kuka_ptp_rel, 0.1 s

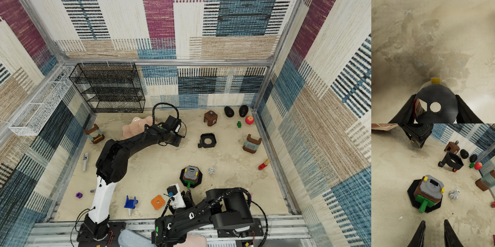R joints 98 106 63 -86 61 104, 117 -73 120, 90 -18 -40, 1 -90 44, 24. L joints -38 128 102 -35 -5 -9, 446 -17 53, 44 -23 -87, -46 -89 1, 48. Camera -132 -73 893, 64 -1 -77, -3 -100 -1

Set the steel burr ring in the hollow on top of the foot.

R: GRIP(25.0)
L: PTP_REL {A1 -0.03, A2 0.02, A3 0.03, A4 -0.10, A5 -0.01, A6 -0.03}
L: GRIP(36.2)
